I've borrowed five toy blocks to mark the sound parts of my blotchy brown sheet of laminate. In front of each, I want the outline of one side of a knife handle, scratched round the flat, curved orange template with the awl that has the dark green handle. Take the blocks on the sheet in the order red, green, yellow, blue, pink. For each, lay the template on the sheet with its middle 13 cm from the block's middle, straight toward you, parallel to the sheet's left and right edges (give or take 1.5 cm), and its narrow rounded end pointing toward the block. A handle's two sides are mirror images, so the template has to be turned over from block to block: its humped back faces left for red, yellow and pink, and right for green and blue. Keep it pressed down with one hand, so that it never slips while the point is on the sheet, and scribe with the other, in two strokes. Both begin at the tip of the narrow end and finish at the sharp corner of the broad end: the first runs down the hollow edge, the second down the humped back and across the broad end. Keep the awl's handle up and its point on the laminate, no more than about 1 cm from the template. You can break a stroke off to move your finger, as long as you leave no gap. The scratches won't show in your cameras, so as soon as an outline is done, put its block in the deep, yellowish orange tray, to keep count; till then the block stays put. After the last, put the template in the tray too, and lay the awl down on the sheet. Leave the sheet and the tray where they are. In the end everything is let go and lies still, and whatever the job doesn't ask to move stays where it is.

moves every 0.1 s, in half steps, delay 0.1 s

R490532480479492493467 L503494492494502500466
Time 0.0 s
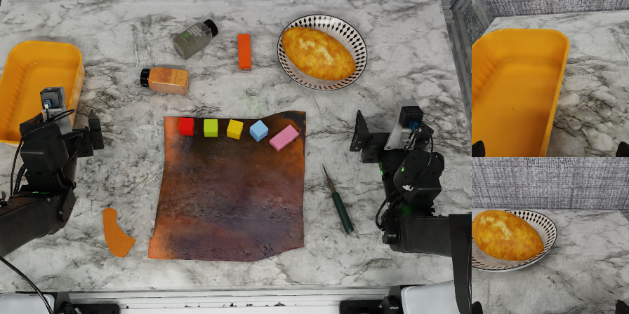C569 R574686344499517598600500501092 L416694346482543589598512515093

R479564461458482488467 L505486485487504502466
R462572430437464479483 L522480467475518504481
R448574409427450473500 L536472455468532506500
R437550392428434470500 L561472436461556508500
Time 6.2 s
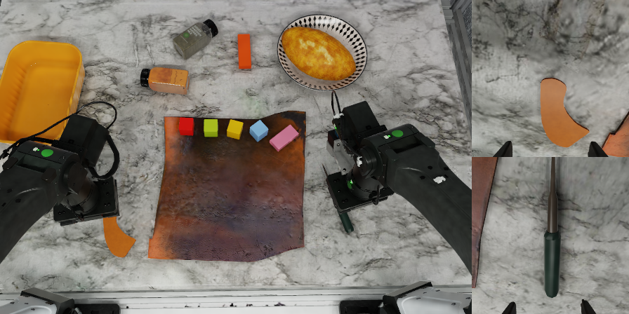C569 R555699302500600499596500529044 L437700296500600500598500519052

R489552532515504505500 L515554526516496495500
R492564523509502503500 L511560518512496496500
R496566513506502502500 L510560514509498497500
R497554508502500501500 L508546509505498497500
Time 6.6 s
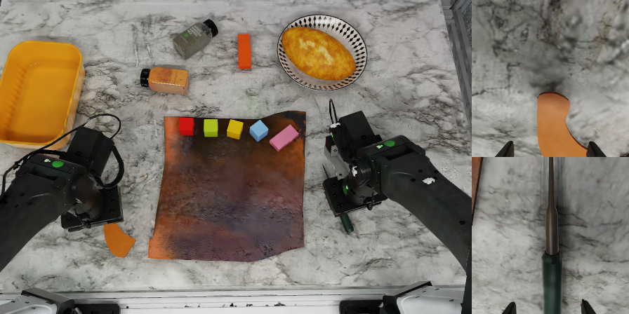C569 R555707303499600501596500527044 L437709295500600501598500521051

R499540504500500500500 L505536504503500499500
R499524504 L504520506503500499500
R501516498500500500500 L504512501503500499500
R500508500 L504504506
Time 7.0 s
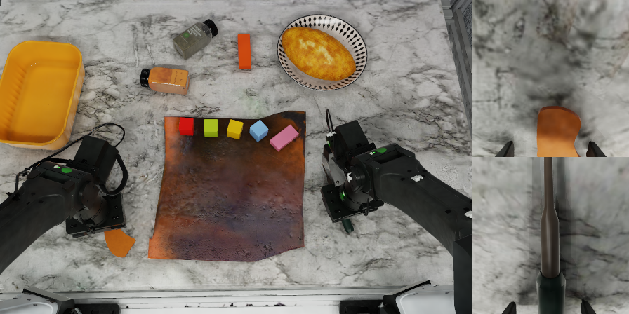C569 R556714301500600499596500527044 L437714293499600499598501521051

R498504506 L504502506
R497502508 L506500508
R497502508 L506500508
R497502508 L506500508
R497502508 L506500508
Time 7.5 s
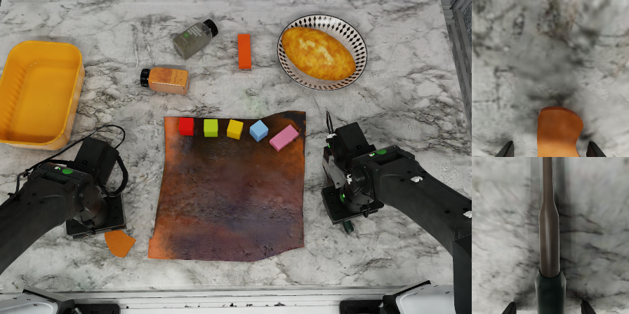C569 R556714301500600499596500527044 L437715293499600498598501521051

R498502506 L504498508
R498502506 L503498505
R499500504
hold
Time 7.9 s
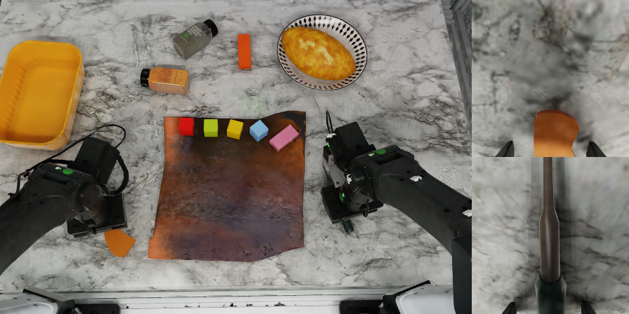C569 R556714301500600499596500527044 L437715294500600500598501521051

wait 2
R499502504 L501500503
R499502504
R499504504 L501502503
R499504504
R499506504 L500504500
R499506502 L501506498
R499506502 L499504497
